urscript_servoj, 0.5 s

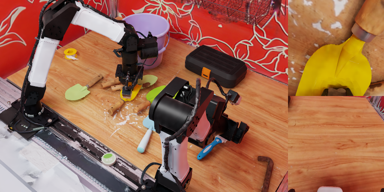R joints 5 83 17 39 16 -1, 351 -318 69, 88 -19 -44, -15 -98 13, 92. L joints -36 115 82 -57 -5 111, 308 104 31, 6 8 -99, -56 83 3, 19. Camera -440 -563 856, 59 47 -66, 63 -78 1
servoj([0.0840, 1.4522, 0.2927, 0.6774, 0.2730, -0.0111]) # right
rq_move(0) # right
servoj([-0.6291, 2.0128, 1.4263, -0.9925, -0.0950, 1.9437]) # left
rq_move(201) # left

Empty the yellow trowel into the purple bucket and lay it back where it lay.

servoj([-0.6313, 2.0071, 1.4591, -1.0093, -0.0985, 1.9590]) # left
rq_move(206) # left
